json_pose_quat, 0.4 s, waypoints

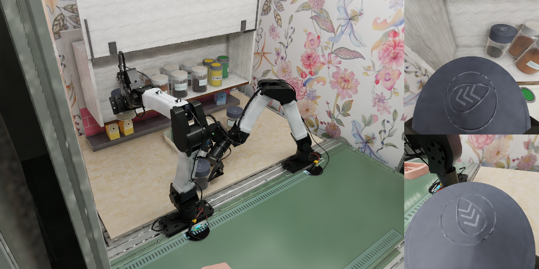R 128 161 48, -26 86 -43, 96 29 -1, 84. L 419 333 295, 86 -2 -50, -2 -100 0, 85. Camera -668 694 866, 69 -47 -54, -56 -83 0
{"right": {"position": [0.128, 0.161, 0.048], "rotation": [0.430, -0.509, -0.677, -0.313], "gripper": 0.084}, "left": {"position": [0.419, 0.333, 0.295], "rotation": [0.005, 0.867, -0.008, 0.498], "gripper": 0.085}}

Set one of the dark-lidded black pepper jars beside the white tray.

{"right": {"position": [0.140, 0.159, 0.117], "rotation": [0.422, -0.530, -0.658, -0.329], "gripper": 0.065}, "left": {"gripper": 0.065}}
